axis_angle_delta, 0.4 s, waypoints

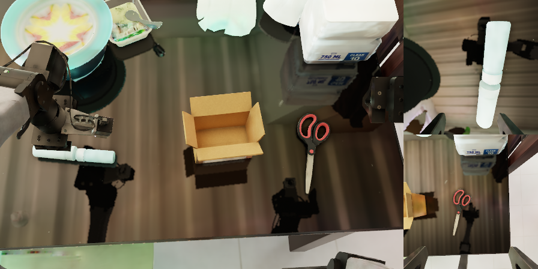R 273 -359 301, 45 -1 -89, -4 -100 0, 91. L 332 238 87, 12 -2 -99, -99 11 -12, 57. Camera -4 -4 858, 38 -5 -92, -6 -100 4

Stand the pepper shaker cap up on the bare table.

right position: 0.0 0.0 0.0; rotation: -0.54 -0.84 0.12 0.5; gripper: 9.2
left position: -1.5 1.9 -1.4; rotation: 0.76 0.63 -0.17 9.0; gripper: 5.6
